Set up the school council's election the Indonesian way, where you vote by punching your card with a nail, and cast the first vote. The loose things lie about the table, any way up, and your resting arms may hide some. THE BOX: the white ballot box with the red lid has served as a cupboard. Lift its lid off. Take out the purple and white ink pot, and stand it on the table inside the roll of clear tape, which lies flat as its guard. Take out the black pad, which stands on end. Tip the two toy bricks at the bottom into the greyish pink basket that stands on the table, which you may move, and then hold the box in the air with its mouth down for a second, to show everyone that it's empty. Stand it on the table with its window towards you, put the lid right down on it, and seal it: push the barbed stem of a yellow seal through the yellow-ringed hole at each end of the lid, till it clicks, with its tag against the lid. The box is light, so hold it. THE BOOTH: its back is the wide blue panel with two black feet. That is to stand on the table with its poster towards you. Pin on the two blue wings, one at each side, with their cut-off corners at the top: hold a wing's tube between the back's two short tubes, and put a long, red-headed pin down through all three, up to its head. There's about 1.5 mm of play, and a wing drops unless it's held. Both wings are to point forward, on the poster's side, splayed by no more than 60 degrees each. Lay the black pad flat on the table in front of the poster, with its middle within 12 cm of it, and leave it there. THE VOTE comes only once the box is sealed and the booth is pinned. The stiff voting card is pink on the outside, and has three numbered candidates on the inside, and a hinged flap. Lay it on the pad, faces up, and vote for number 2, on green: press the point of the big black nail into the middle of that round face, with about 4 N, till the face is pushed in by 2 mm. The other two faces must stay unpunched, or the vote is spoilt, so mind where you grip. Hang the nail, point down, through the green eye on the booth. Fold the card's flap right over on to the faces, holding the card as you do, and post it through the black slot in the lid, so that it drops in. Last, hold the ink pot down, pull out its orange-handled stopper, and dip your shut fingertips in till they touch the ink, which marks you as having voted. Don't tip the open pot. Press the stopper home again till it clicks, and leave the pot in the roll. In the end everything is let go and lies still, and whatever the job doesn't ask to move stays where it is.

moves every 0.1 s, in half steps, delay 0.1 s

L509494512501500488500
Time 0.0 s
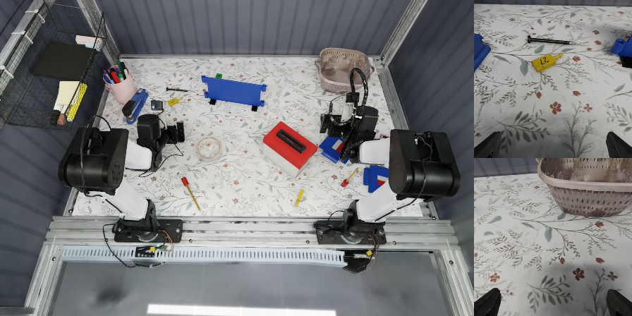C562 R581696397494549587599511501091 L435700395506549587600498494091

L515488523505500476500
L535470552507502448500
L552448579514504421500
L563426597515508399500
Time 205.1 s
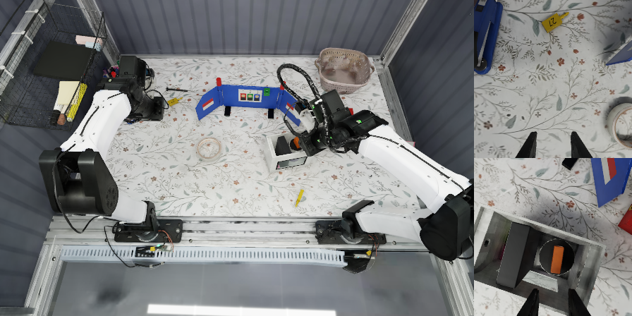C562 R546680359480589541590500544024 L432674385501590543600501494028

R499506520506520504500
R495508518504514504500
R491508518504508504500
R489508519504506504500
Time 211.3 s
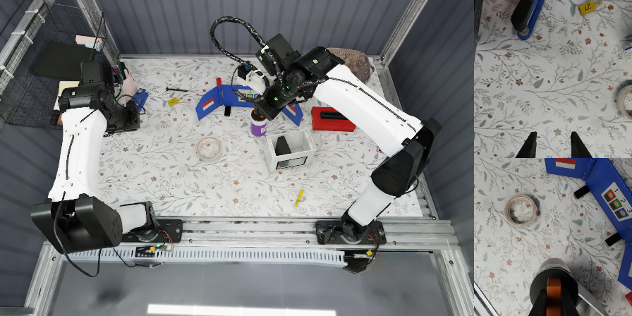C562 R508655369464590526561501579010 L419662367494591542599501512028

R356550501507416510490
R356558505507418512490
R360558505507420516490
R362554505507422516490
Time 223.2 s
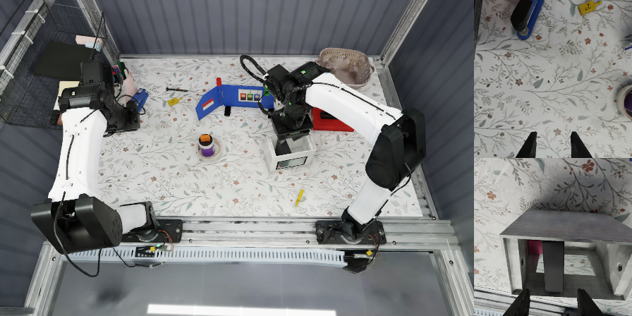C562 R533678360500600500598500521039 L419662367494591542599501512028

hold
hold
hold
hold
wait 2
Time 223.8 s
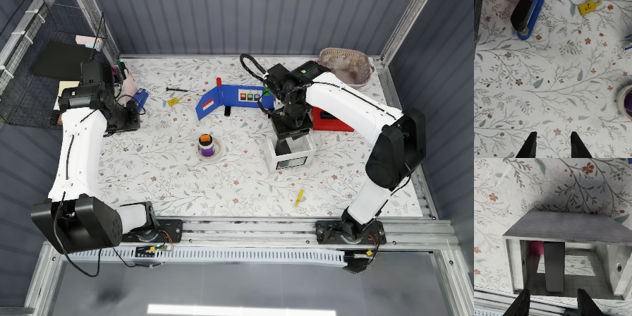C562 R532678361499600500598501521039 L419662367494591542599501512028

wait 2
R502514498
R502524498500498500500
R502542496498496498500
R504552492
R504550494498494498500
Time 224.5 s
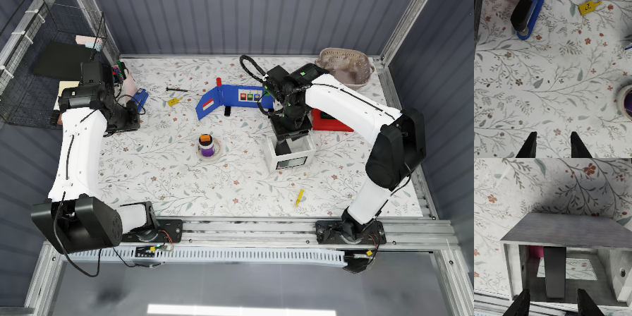C562 R532681361499600500598500521039 L419662367494591542599501512028

R502544496
R502534498
R502530498500494500500
R502528498
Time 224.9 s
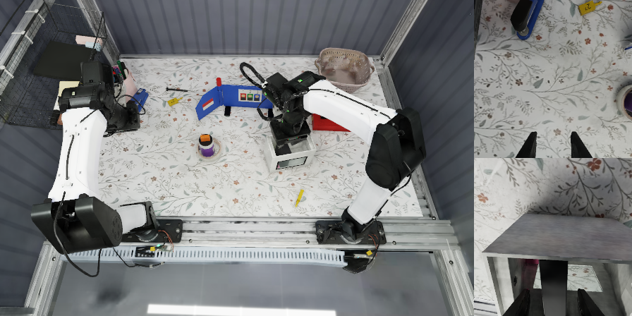C562 R532685361500600500598500521039 L419662367494591542599501512028

R504530496500494500500
R504530494
R504530494
R504526494
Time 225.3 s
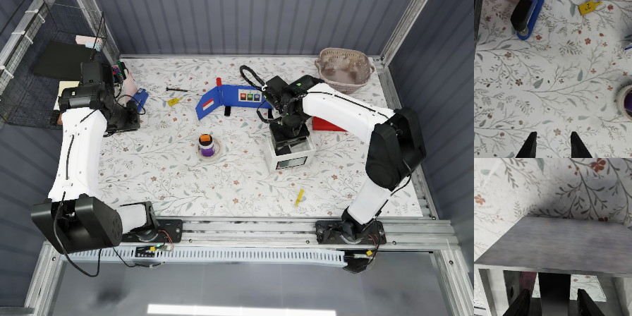C562 R532688361499600501598501522039 L419662367494591542599501512028

R504520496
R504516494
R504514494498496498500
R506514492496496498500
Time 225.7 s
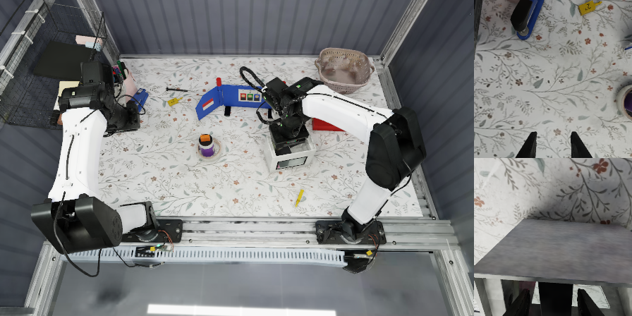C562 R532690361499600501598501522039 L419662367494591542599501512028

R506514492496496496500
R506514492496496496500
R506514492496496496500
R508514492496496498500
R506514492496496498500
R506514492496496498500
R505514490496494498500
R505514490496494498500
R505514490496494498500
R505514490496496498500
R505514490496496498500
R504510492
